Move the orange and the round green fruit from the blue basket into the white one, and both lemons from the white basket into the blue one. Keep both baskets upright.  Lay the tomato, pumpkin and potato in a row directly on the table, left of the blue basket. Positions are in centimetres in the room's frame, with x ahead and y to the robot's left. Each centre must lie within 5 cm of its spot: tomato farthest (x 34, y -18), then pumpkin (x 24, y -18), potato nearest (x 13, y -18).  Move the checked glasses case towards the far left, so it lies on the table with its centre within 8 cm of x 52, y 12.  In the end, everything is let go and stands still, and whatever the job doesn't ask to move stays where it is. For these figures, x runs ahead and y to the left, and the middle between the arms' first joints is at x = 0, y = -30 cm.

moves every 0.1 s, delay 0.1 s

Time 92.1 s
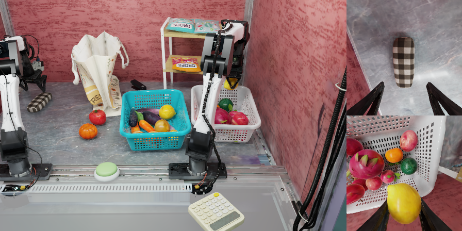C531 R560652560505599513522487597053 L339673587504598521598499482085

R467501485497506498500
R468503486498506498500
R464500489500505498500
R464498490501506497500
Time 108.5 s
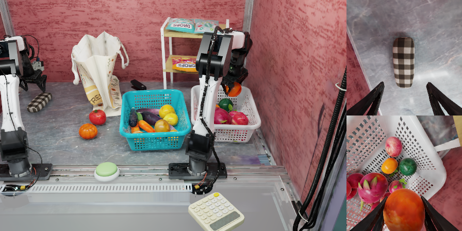C531 R561658557501596527570480568065 L339673587504598521598499482085

R516537519503492500500
R511540515503494501500
R506534510502496502500
R503533506501497502500
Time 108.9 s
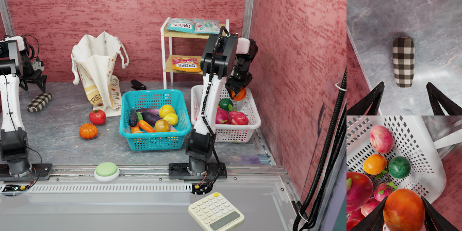C531 R567667562501596529565477572065 L339673587504598521598499482085

R500530505501498502500
R498530504501498502500
R498530503500499503500
R497527502500499503500
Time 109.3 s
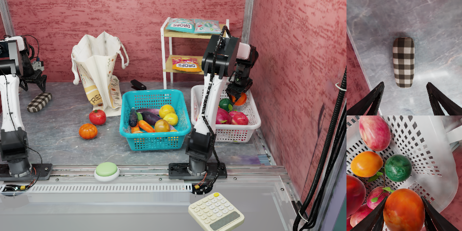C531 R568673563502596529565477573065 L339673587504598521598499482085

R497521502500498503500
R496520501500499503500
R496520501500499503500
R495523500500499503500
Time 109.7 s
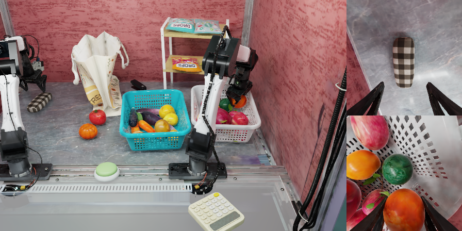C531 R569675563502595530564476573065 L339673587504598521598499482085

R495524500499499503500
R495522500499498503500
R496519500499498503514
R496517499499499504509
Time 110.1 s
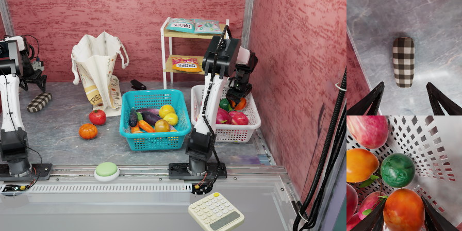C531 R569678563502595530564475572066 L339673587504598521598499482085

R495515499499499504505
R494515499499499504500
R495515499499499503500
R495515499499499503500
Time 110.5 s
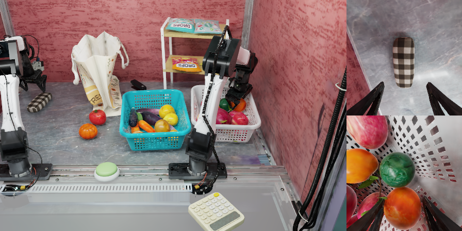C531 R569679563502595530564475573074 L339673587504598521598499482085

R495513498499499503500
R497508499
R498502500
hold
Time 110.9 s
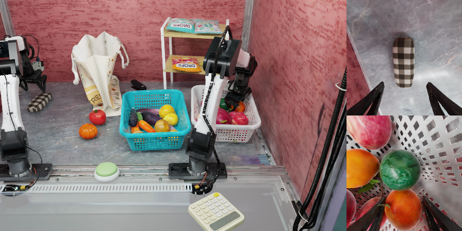C531 R568682563499595530565478573074 L339673587504598521598499482085

hold
hold
R500483499
R500465500
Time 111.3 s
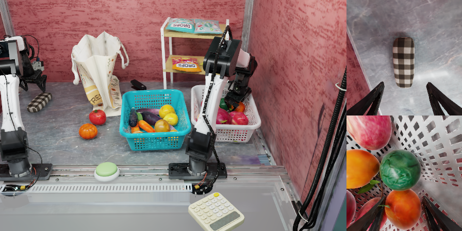C531 R567682563499595530564478573074 L339673587504598521598499482085

R494448496498505501500
R488435493497510502500
R474445482495513503500
R464455474494514503500
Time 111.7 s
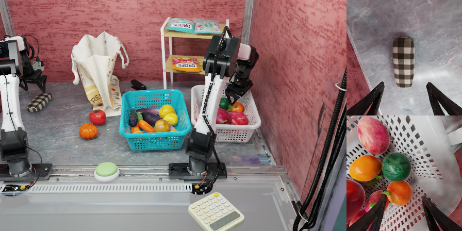C531 R567671564498596529568480571074 L339673587504598521598499482085

R461468472494512502500
R461480470494512502500
R462487469494512502500
R467490472495511501500
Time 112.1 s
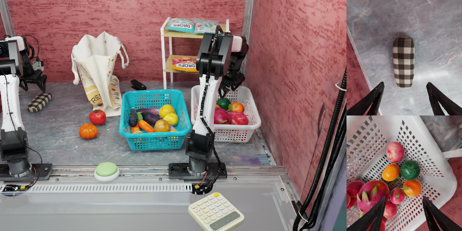C531 R555663558497597525574485565074 L339673587504598521598499482085

R467488475496512500500
R466488476497512499500
R465489474497513500500
R464490473497513500500
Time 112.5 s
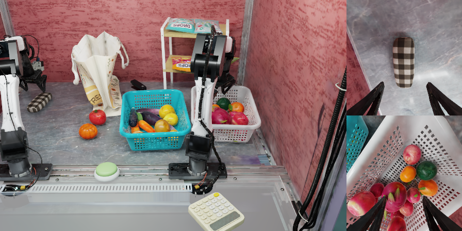C531 R543663551496598520579490560074 L339673587504598521598499482085

R464490473497514500500
R469491476497513499500
R469492476496513500500
R469493475496514500500
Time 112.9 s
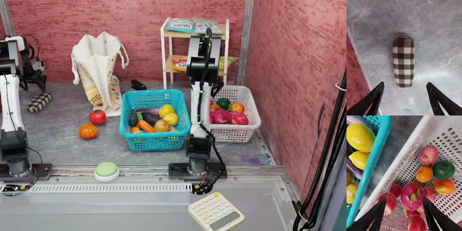C531 R530662545496598518584494554074 L339673587504598521598499482085

R476494478497512499500
R473493476497512499500
R472492476497513499500
R479493480498511499500
